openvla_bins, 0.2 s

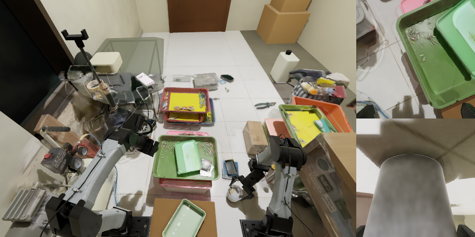R 343 434 893, -56 75 35, 50 64 -59, 92. L -143 131 734, 22 30 93, 89 32 -32, 91. Camera 1041, -3 -65 -76

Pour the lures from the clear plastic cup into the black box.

128 128 128 128 128 128 255 128 128 128 128 128 128 254
